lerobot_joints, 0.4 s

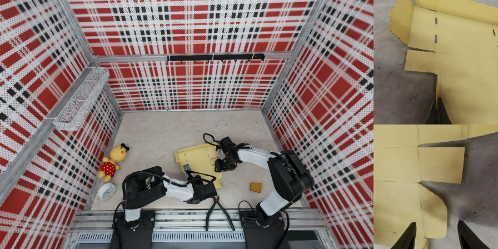R joints 26 95 50 -37 -13 13, 244 -144 30, 2 26 -96, 24 -94 -25, 53. L joints -76 108 52 -22 -48 -91, 201 20 29, 75 5 -66, 25 -94 22, 2. Camera -123 35 884, 64 1 -77, 0 -100 -2
{"right_j1.pos": 25.9, "right_j2.pos": 94.8, "right_j3.pos": 49.9, "right_j4.pos": -37.4, "right_j5.pos": -13.0, "right_j6.pos": 12.7, "right_grip.pos": 56, "left_j1.pos": -76.0, "left_j2.pos": 108.1, "left_j3.pos": 52.1, "left_j4.pos": -21.6, "left_j5.pos": -48.1, "left_j6.pos": -90.7, "left_grip.pos": 2}

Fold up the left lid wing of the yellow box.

{"right_j1.pos": 26.0, "right_j2.pos": 95.8, "right_j3.pos": 48.8, "right_j4.pos": -34.7, "right_j5.pos": -14.0, "right_j6.pos": 12.3, "right_grip.pos": 56, "left_j1.pos": -76.0, "left_j2.pos": 108.1, "left_j3.pos": 52.1, "left_j4.pos": -21.6, "left_j5.pos": -48.1, "left_j6.pos": -90.7, "left_grip.pos": 0}
